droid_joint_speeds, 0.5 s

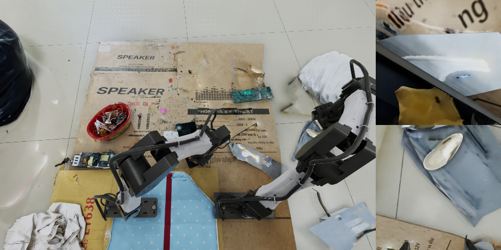R joints -43 117 104 -71 5 30, 298 -511 146, 3 -12 -99, -95 -30 1, 45. L joints -55 114 69 -50 -9 -14, 210 -28 22, 8 16 -98, -65 -74 -17, 59. Camera -1 -2 834, 40 1 -92, 0 -100 -1

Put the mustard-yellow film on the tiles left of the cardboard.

[0.00, 0.00, 0.00, 0.00, 0.00, 0.00, 0.51, 0.04, -0.19, 0.15, -0.25, 0.01, 0.05, 0.42]
